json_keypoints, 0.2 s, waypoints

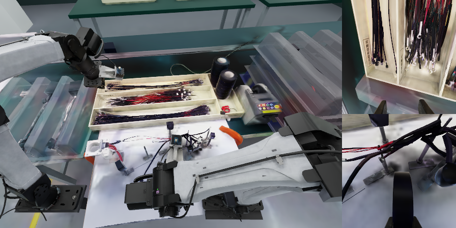R 98 -121 97, 65 -7 -76, -10 -99 0, 20. L 427 198 161, 37 5 -93, -92 -10 -38, 37. Camera -65 -108 607, 59 0 -81, 0 -100 0
{"right": {"points": [20.5, -113.1, 188.6, 100.1, -101.2, 97.4, 96.1, -140.9, 97.4]}, "left": {"points": [382.3, 192.0, 271.8, 401.0, 195.0, 150.0, 453.1, 200.9, 171.3]}}

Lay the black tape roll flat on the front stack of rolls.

{"right": {"points": [8.1, -125.0, 251.6, 94.4, -118.1, 167.4, 92.0, -146.1, 167.3]}, "left": {"points": [382.2, 192.0, 271.8, 400.7, 195.1, 149.8, 453.3, 200.9, 171.3]}}
